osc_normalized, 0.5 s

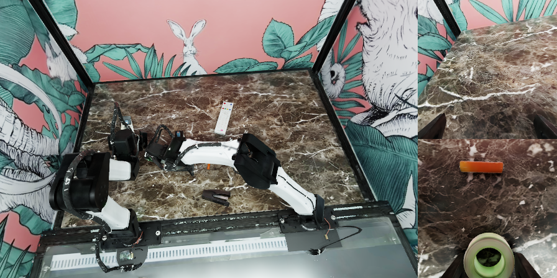R 257 125 17, 42 -3 -91, -6 -100 1, 50. L 377 337 73, 87 27 -41, 17 -95 -25, 93. Camera -155 38 853, 52 -3 -85, -8 -100 -2

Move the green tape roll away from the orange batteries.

[0.002, 0.010, 0.012, 0.002, -0.006, 0.000, 0.08, 0.000, 0.000, 0.000, 0.000, 0.000, 0.000, -1.00]
